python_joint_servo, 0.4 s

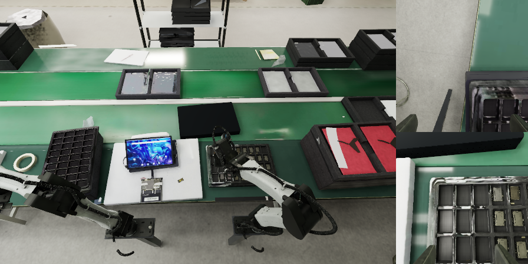R joints 35 74 47 -31 20 29, 290 -146 123, 60 1 -80, 0 -100 -1, 57. L joints 74 110 113 -77 -7 -22, 95 689 210, -4 29 -96, 99 12 -1, 88. Camera -146 -5 990, 55 -2 -83, -3 -100 1
right.servo_j([0.616, 1.287, 0.818, -0.546, 0.351, 0.514])
right.gripper.move(0.057)
left.servo_j([1.295, 1.924, 1.966, -1.341, -0.122, -0.384])
left.gripper.move(0.088)

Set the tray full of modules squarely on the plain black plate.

right.servo_j([0.522, 1.360, 1.228, -1.097, 0.177, 0.465])
right.gripper.move(0.058)
